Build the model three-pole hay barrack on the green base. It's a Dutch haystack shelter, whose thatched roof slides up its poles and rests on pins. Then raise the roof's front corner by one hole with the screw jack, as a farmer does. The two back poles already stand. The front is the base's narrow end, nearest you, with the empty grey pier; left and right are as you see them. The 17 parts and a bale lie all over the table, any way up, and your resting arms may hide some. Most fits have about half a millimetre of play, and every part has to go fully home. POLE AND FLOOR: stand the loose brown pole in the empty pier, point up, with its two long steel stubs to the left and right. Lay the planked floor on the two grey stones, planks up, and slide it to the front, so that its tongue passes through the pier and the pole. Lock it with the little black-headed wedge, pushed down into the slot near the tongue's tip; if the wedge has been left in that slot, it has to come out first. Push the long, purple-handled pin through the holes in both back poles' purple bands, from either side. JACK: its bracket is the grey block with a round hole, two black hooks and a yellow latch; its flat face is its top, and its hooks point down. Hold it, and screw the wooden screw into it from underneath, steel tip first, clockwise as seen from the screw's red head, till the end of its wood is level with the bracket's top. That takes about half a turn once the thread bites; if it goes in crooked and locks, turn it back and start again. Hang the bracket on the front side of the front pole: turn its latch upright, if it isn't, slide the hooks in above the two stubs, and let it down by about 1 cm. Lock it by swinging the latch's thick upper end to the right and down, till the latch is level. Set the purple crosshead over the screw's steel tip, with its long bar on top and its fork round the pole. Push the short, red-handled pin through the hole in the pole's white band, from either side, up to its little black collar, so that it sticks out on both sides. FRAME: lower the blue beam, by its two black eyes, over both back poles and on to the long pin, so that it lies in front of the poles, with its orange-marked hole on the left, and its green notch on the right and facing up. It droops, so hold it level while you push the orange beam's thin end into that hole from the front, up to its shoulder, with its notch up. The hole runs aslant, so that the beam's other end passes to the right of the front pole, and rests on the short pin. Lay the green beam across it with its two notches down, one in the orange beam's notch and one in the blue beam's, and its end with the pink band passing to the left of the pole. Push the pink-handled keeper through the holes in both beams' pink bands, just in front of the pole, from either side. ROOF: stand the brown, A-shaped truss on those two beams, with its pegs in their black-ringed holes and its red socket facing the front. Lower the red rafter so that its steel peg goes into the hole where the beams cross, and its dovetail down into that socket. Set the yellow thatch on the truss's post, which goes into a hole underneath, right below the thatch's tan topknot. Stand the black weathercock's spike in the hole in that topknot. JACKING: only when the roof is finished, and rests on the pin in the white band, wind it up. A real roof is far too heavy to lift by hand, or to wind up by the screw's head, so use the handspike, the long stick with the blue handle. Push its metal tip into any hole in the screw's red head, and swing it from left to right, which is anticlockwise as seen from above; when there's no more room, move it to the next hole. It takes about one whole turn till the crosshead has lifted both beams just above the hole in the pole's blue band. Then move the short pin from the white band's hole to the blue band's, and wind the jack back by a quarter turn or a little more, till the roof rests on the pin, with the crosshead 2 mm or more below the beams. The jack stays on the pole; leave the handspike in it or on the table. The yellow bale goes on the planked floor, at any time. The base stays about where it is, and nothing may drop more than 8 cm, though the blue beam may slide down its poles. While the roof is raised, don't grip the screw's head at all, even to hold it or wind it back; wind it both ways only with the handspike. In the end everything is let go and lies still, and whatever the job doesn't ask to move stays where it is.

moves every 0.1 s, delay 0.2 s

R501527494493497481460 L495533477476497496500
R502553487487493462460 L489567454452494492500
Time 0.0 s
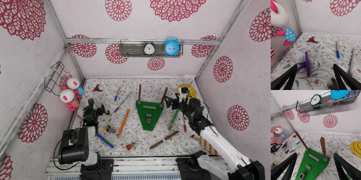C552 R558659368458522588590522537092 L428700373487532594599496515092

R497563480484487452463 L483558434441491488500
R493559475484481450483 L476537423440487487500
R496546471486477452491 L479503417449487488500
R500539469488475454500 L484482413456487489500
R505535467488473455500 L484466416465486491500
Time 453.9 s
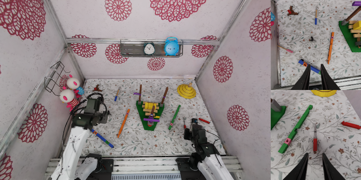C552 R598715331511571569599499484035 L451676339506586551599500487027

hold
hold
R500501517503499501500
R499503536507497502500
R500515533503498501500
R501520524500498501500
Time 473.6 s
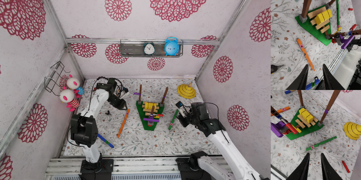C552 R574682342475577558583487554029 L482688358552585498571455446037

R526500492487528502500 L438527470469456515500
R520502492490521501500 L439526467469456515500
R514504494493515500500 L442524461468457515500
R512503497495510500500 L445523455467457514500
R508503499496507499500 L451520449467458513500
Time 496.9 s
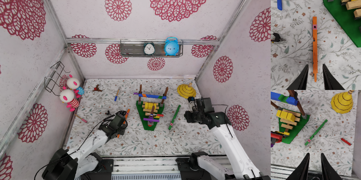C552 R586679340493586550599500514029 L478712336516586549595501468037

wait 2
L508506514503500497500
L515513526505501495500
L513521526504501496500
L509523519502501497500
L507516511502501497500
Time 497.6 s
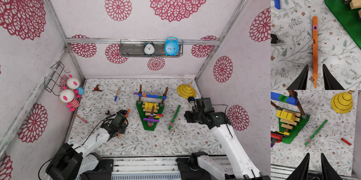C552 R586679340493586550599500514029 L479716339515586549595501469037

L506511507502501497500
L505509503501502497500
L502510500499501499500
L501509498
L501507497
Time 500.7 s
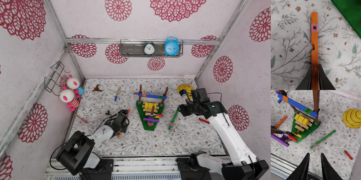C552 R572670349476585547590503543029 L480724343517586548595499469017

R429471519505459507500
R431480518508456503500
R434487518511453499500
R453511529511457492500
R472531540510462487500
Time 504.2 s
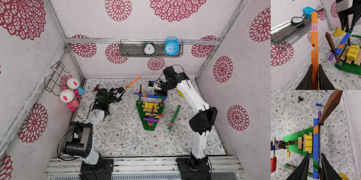C552 R538677381450585518512486598029 L485666388570510571556554437017

L503449486544511516490
L502450484543510516490
L507460484534509512490
L513469485525509509490
L529485483513511505490
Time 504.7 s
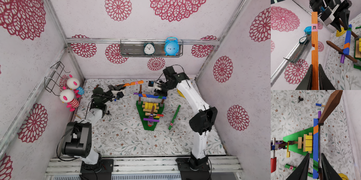C552 R538677381450585518512486598029 L485653384578495563536585462017

L543497482505513502490
L554507479501514502490
L555515480498513502490
L550526484497510503490
L546536488495508504490
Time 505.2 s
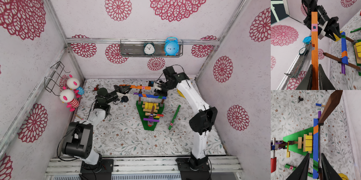C552 R538677381450585518512486598029 L498650377586492550527591468017

L549538484499509506490
L553535478504512507490
L555525470514517507490
L554518466521521506490
L542515468528524504490
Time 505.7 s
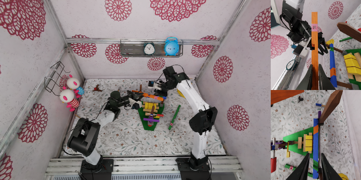C552 R538677381450585518512486598029 L519660368594498535515592464017

L532511469533527502490
L519518473532527500490
L511528475529527499490
L505538483520522500490
L501542492513518500490
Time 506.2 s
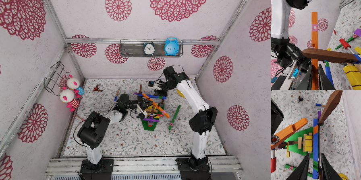C552 R538677381450585518512486598029 L533668357600498506502599489017

L497533501508511500490
L496525506505507499490
L496518506503504500490
L498516508
L499513506
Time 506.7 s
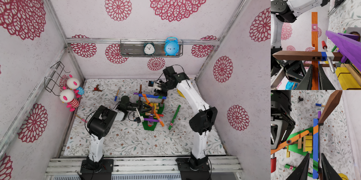C552 R538677381450585518512486598029 L532682355599500490500600499017

L500511504
L501509502
L501508501
L501508501
L501507501
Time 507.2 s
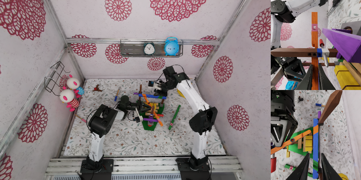C552 R538677381450585518512486598029 L532684357599500489500600500017

L501504501
hold
hold
hold
hold
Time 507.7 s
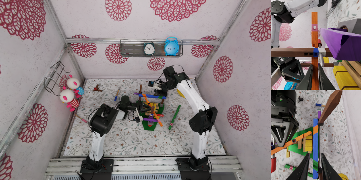C552 R538677381450585518512486598029 L532685357599500487500600501017

hold
R495507505502501499508
R489513511505502499508
R488519510504502499500
R486522505
R488517503
R491515504
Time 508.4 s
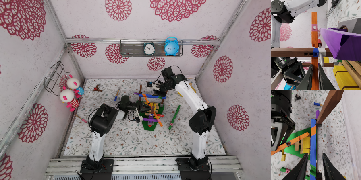C552 R536680383451585522512482598037 L532685357599500487500600501017

R493515503499501500500
R494516502
R494518499497501499500
R495523496495500498500
R497521495495500498500
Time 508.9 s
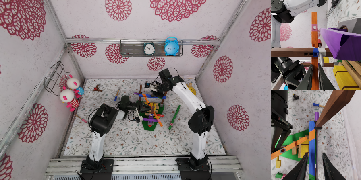C552 R533683385450583524512479597037 L532685357599500487500600501017

R499519496495501498500
R500516497496501498500
R499515498496501499500
R499515498496501499500
R499515497496501499500
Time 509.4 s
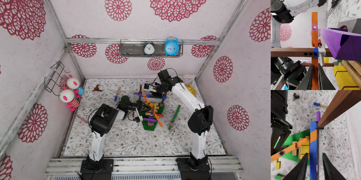C552 R532685384451584523512480597037 L532685357599500487500600501017

R499513497496500499500
R499508498
R500503499
hold
R500498499
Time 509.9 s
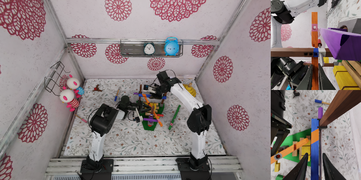C552 R532689384452585520512484598037 L532685357599500487500600501017

R500498499
R500498499
R500498499
R500498499
R500498499
R500498500
R500498500
R500498500
R500498501501500500463
R500498501501500500463
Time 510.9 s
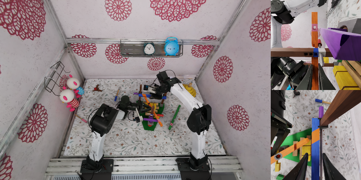C552 R532689383452586520512484598037 L532685357599500487500600500017

R499498500501500500482
R499498500501500500482
R500498500501500500482
R500498500
R500498500
R500498500
hold
hold
R500498500
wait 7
R501499493492500501490
R502500485485499502490
R502500488483499503490
R501507490481499503490
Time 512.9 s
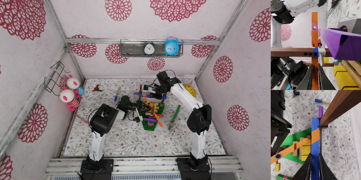C552 R532688383452586520512484598018 L532685357599500487500600500017

R499513496484499503490
R499514501488500503490
R499513501491500503490
R499512501492500502490
R499512500493500502490
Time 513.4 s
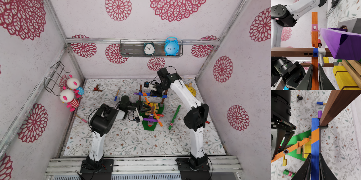C552 R532684383451586513512492599018 L532685357599500487500600500017

R499512500494500502490
R499512501494500502490
R499512501494500502490
R499511500495500502490
R499508500497500501490
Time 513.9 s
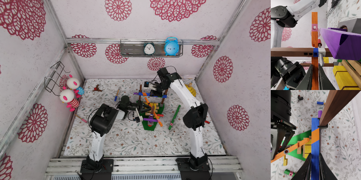C552 R532685383451586511512495599018 L532685357599500487500600500017

R499503500
R499503500
R499502500
R499502500
R499502500
R499502500
R499502500
R500502500
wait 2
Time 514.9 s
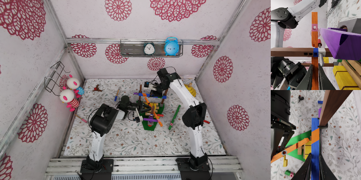C552 R532687383449586508513499599018 L532685357599500487500600500017

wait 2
L499499500498501500490
L499497501498503500490
L499497501498502500490
L499497501
L499497501
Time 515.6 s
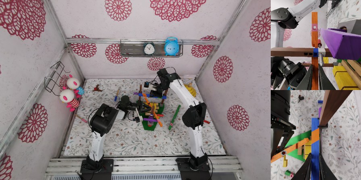C552 R532687383449586507513499599018 L532685357599500486500600499017

L499498501
L500498501
L500497501
L500497501
L500498501
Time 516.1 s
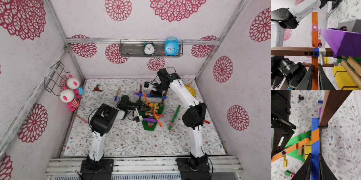C552 R532687383449586507513499599018 L532685357599500486500600499017

hold
hold
hold
L500499500
L500498501
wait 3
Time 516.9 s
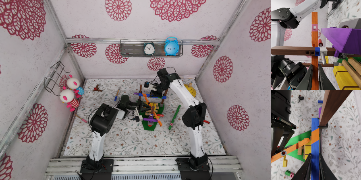C552 R532687383449586507513499599018 L532685358599499486500600499017

hold
hold
L499499502
L499499504
L498501505
L498505505
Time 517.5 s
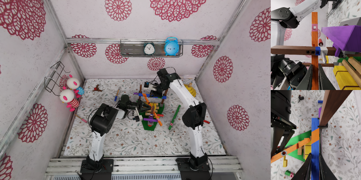C552 R532687383449586507513499599018 L531684358599499486500600498017

L498505507500499501490
L498503509
L499501507
L499502505
L500503502
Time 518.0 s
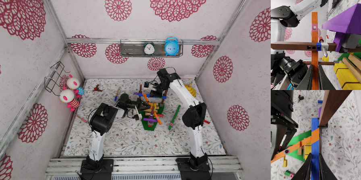C552 R532688383450586507513499599018 L531684360599500486500600498017

L500503501
L500503501
L500503501
L501502501
L501502500
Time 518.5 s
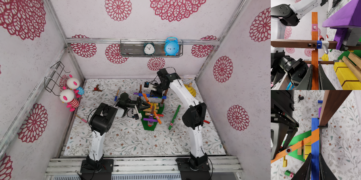C552 R532688383450586507513499599018 L530684361599500486500600498017

hold
hold
hold
L500502500
L500502501498500501490
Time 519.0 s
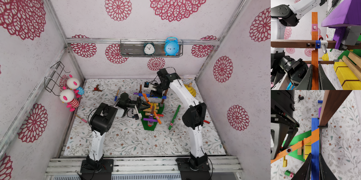C552 R532688383450586507513499599018 L530684361599500486500600500017

L498502504
L497502508
L495502511
L495502513
L495501513
L496500512499499501490
L497500510
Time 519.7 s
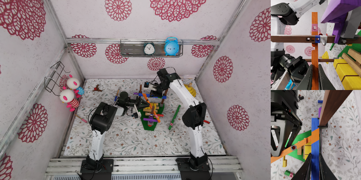C552 R532688383450586508512499599018 L529685364599500486500600500017

L499500509499497500490
L499500509499496500490
L499500508499496500490
L499500507499497500490
L499500506498497500490
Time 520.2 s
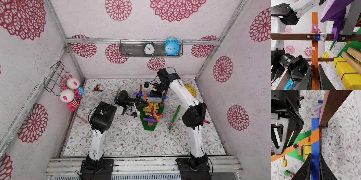C552 R532688383450586508512499599018 L528685365599501485499600500017

L499500505
L500500505
L499500504
L499500504
L499500504
L500500504
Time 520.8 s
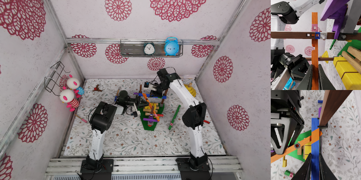C552 R532688383450586508512499599018 L528685366599501485499600500017

L500501503
L500501503
L500500503
L499500503
L500501503
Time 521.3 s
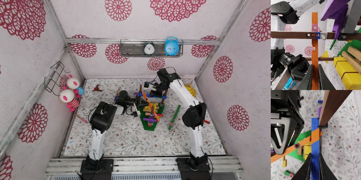C552 R532688383450586508513499599018 L528685366599500485500600500017

L500501503
L499501504499499501508
L498502505
L497501508
L496500510501499500500
L496501507
L497501505
L496501505
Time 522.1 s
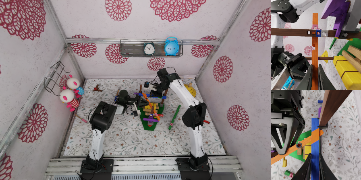C552 R532688383450586508513499599018 L528685367599501486499600498017

L496501505
L496501505
L496501505
L496501505
L497501505
L497500505
L497500505
L496500505
L496500505
L496500505
L498500502
R501500500 L500500500500500500500
R501500500500500500516 L500500500500500500515
R500500500500500500516 L500500500500500500515
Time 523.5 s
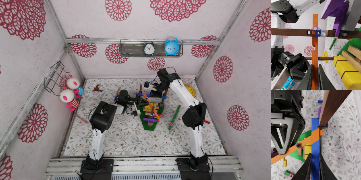C552 R532688383450586508513499599018 L528685367599501485499600498017

R500500500500500500514 L500499497501502500510
L505496484503507499500
L507496481503509499500
L506496482504508499500
R508492492497499499500 L495495475505509499500
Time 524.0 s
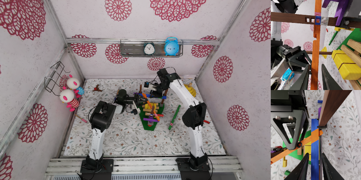C552 R532688383450586508513499599033 L526686372600501494499600495031

R516483484494498498500 L482495470505508499500
R519476487495498498500 L474495471504505499500
R520478492497499499500 L472488476505502499500
R515490497497500499500 L476488484504500499500
R510503500496500499500 L482489489503499499500
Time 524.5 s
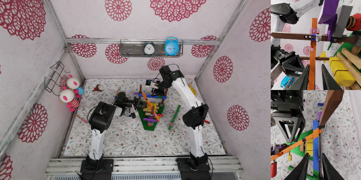C552 R535678382449586510513496599033 L524688364599501486498600495032

R505510501495499499500 L489490493503499499500
R503514501495499499500 L493491496
R503516500494499499500 L494490497
R502516499494499499500 L495489498
R502516500495499499500 L495489498
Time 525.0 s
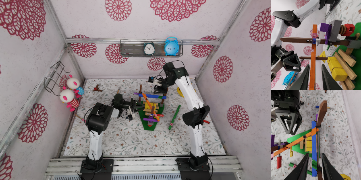C552 R537673383449585512514494599033 L520687361599501486499600495032

R502515500495499499500 L495489498
R502513500496499499500 L495491498
R501510499497499499500 L497495498
R500504499
hold
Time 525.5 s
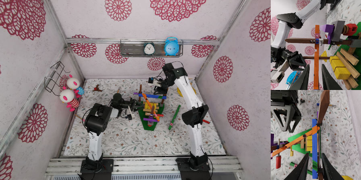C552 R538676383450586508514498599033 L519684360599500487499600498032

hold
hold
R509483507502515501500 L498503516478489504500
R518466515504530502500 L496505532457479509500
R528439516509540505500 L490499539448472510500
R536413515515545508500 L485494541447468509500
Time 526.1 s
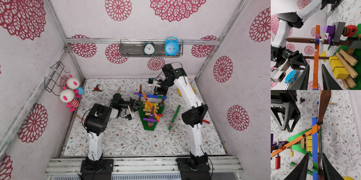C552 R538678383450587508518501598033 L518684361599501490498599489032

R540401507517545511500 L480494536450467508500
R541402502517545513500 L477498533451467507500
R542410498515545517500 L472503526451467506500
R543415496515546519500 L469506522452466506500
R545433493511545520500 L464506515454465505500
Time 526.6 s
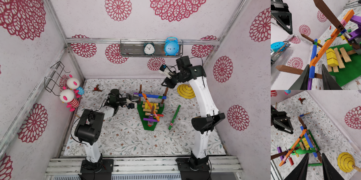C552 R550649385453578542562495578033 L512679373596514523504577436032

R545446491508544520500 L461505509456464505500
R539488504498539515500 L456506502458463505500
R533522519490536511500 L453507496459462505500
R528553527483532508500 L449509487460460505500
R527568528480530506500 L447509480461459506500
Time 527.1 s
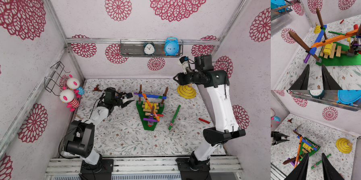C552 R564634380466569564591508540033 L498679376580538547534536413032

R527571523481530504500 L443509470463458506500
R527568518483529502500 L440509464464458507500
R527566511484529500500 L437509454467457508500
R528565507484529499500 L436507448468456509500
R529566501484529497500 L440502444474459509500
